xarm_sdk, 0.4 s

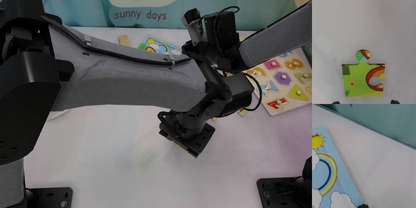R 442 -87 19, 71 37 -60, 46 -89 0, 0. L 125 -44 28, 1 -1 -100, -62 -79 0, 50. Camera -61 44 533, 50 -5 -86, -5 -100 3
right.set_servo_cartesian([441.9, -87.1, 19.0, -179.8, -53.4, 27.4])
right.set_gripper_position(0)
left.set_servo_cartesian([124.7, -43.7, 28.0, 179.7, -0.9, -38.1])
left.set_gripper_position(464)

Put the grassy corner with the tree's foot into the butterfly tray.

right.set_servo_cartesian([438.6, -89.2, 13.1, -180.3, -51.8, 27.4])
left.set_servo_cartesian([123.4, -42.8, 18.0, 180.0, -0.5, -37.7])
left.set_gripper_position(470)
